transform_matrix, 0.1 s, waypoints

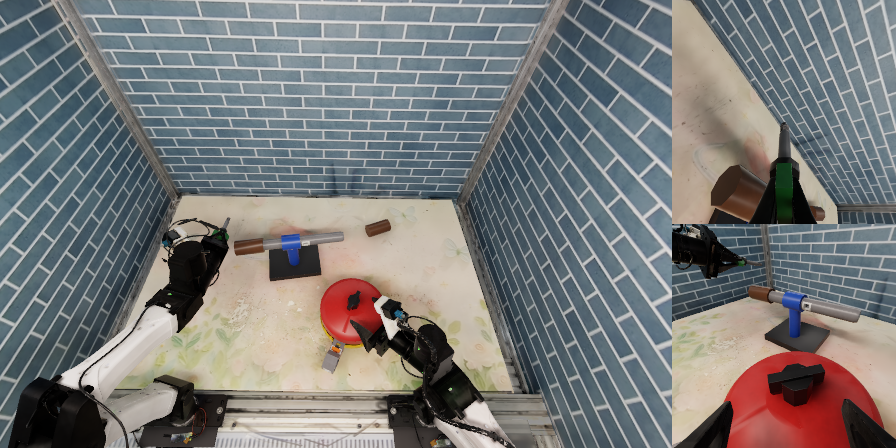R 186 -145 182, 69 70 -18, 71 -70 -2, 78. L 378 246 229, 96 -1 -28, 24 -50 84, 9. Camera -108 -59 899, 63 -1 -78, 0 -100 2
right matrix: 0.140 0.711 0.689 0.186 0.114 -0.702 0.702 -0.145 0.984 -0.019 -0.180 0.182; gripper: 0.078
left matrix: 0.145 0.236 0.961 0.378 0.868 -0.496 -0.009 0.246 0.474 0.836 -0.277 0.229; gripper: 0.009

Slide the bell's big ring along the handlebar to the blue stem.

right matrix: 0.103 0.694 0.713 0.190 0.091 -0.720 0.688 -0.147 0.991 -0.006 -0.137 0.186
left matrix: 0.147 0.235 0.961 0.378 0.867 -0.498 -0.011 0.246 0.476 0.835 -0.277 0.230; gripper: 0.000
